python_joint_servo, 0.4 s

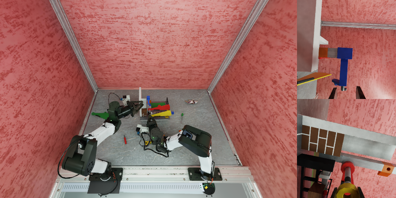R joints 62 116 46 67 51 -101, 333 33 144, 98 18 -3, -1 23 97, 26. L joints -14 81 40 40 44 -89, 358 92 265, 52 -85 -2, 0 -2 100, 24. Camera -126 56 892, 64 -1 -77, 0 -100 1
right.servo_j([1.076, 2.023, 0.809, 1.168, 0.895, -1.767])
right.gripper.move(0.026)
left.servo_j([-0.250, 1.421, 0.704, 0.699, 0.767, -1.555])
left.gripper.move(0.024)

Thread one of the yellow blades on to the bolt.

right.servo_j([1.065, 2.030, 0.818, 1.168, 0.878, -1.767])
right.gripper.move(0.000)
left.gripper.move(0.025)
